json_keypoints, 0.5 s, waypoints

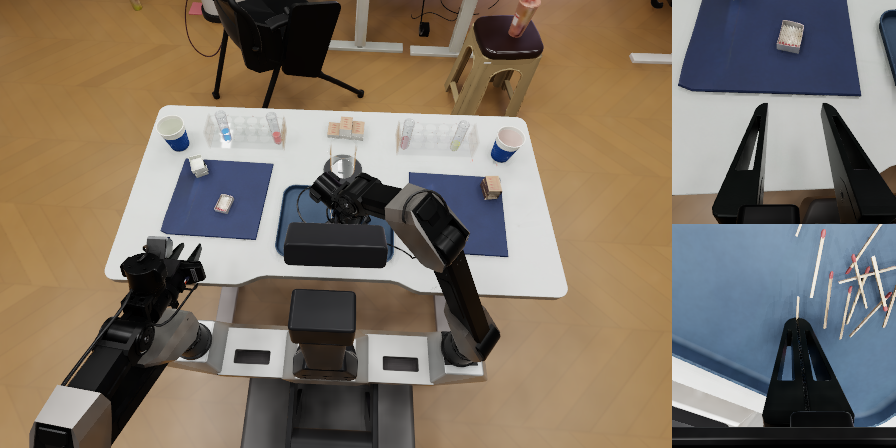R 264 -31 29, 18 10 -98, 49 -87 0, 1. L 169 313 120, 90 -7 -42, -5 -100 6, 35. Camera -177 -21 909, 47 1 -88, 2 -100 1
{"right": {"points": [242.3, -43.2, 146.2, 258.7, -22.2, 28.7, 268.8, -40.1, 28.7]}, "left": {"points": [60.2, 321.6, 170.8, 167.3, 285.5, 122.1, 170.0, 340.5, 118.5]}}

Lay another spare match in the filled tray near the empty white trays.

{"right": {"points": [241.2, -97.5, 190.7, 260.6, -74.4, 74.2, 270.3, -91.9, 74.1]}, "left": {"points": [136.1, 286.0, 229.0, 226.8, 253.4, 155.5, 228.8, 287.6, 150.9]}}
